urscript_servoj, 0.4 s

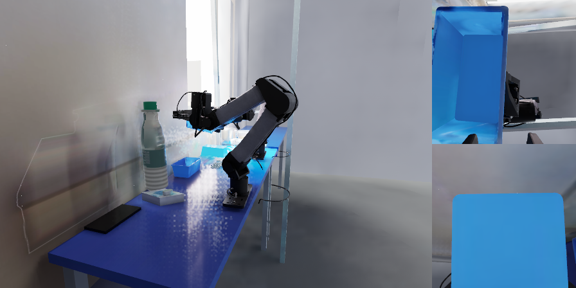R joints 61 67 27 38 20 83, 231 -6 238, 76 65 -5, 5 -13 -99, 77. L joints -17 52 23 34 61 -91, 203 97 273, 21 -98 3, -5 2 100, 41. Camera -152 1117 350, 27 -94 -19, -96 -28 0
servoj([1.0579, 1.1738, 0.4787, 0.6622, 0.3503, 1.4400]) # right
rq_move(43) # right
servoj([-0.3045, 0.9034, 0.4036, 0.5872, 1.0617, -1.5967]) # left
rq_move(141) # left

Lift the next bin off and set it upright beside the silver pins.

rq_move(158) # right
servoj([-0.4272, 1.0315, 0.4037, 0.8017, 0.9704, -1.6121]) # left
rq_move(139) # left
